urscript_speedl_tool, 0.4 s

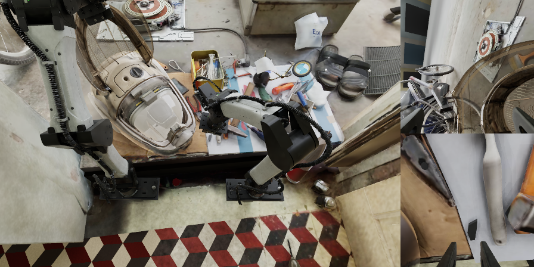R 59 791 415, -9 99 11, 98 11 -17, 26. L -256 336 582, 3 40 92, 31 87 -39, 94. Camera 842, 2 89 46, 100 -2 0

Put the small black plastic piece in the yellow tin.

speedl(in_tool([-0.001, 0.001, 0.001, 0.01, 0.00, -0.01]), a=5) # right
rq_move(186) # right
speedl(in_tool([-0.002, 0.001, 0.000, 0.00, -0.01, -0.01]), a=5) # left
rq_move(0) # left
